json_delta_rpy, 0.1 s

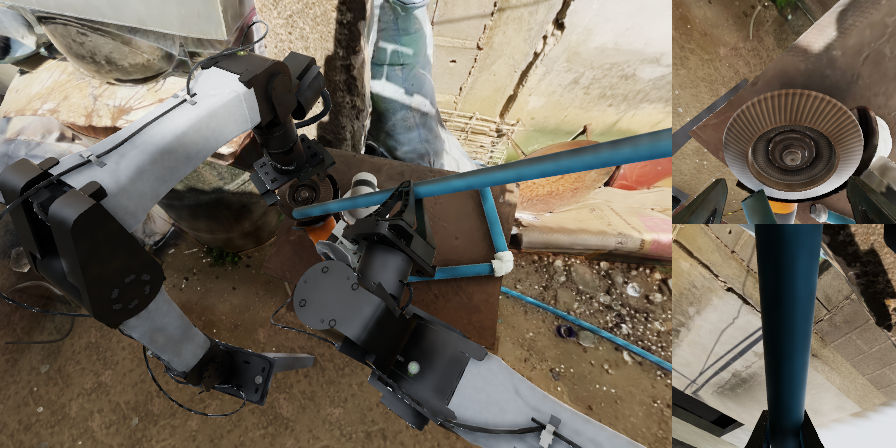R 285 23 269, 99 -12 -7, 13 65 75, 20. L 339 222 124, -3 0 -100, 76 -65 -2, 87. Camera 94 23 615, 35 21 -91, 25 -96 -13

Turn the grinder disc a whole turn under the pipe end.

{"right": {"position": {"x": 0.0, "y": -0.3, "z": 0.1}, "grip": 0.00}, "left": {"position": {"x": -0.9, "y": 0.4, "z": -5.8}, "rotation": {"roll": 0.0, "pitch": 0.3, "yaw": -0.2}, "grip": 0.93}}
